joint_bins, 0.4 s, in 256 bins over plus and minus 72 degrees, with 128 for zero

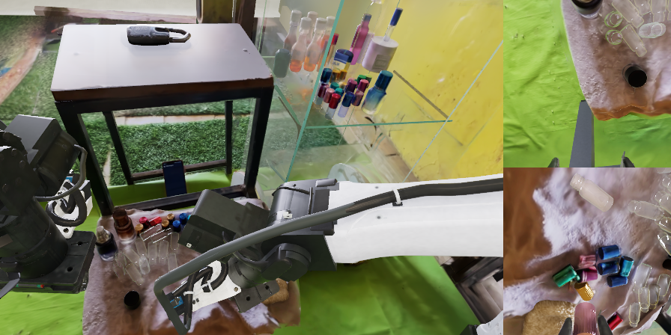R joints 63 105 77 -46 12 -48, 211 29 90, 30 15 -94, 89 31 33, 15. L joints -14 77 62 -72 -1 -2, 219 257 141, 6 0 -100, -20 -98 -1, 40. Camera 6 95 568, 66 -23 -71, -22 -97 12

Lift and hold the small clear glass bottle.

129 111 111 140 132 115 0 110 140 132 132 128 111 110
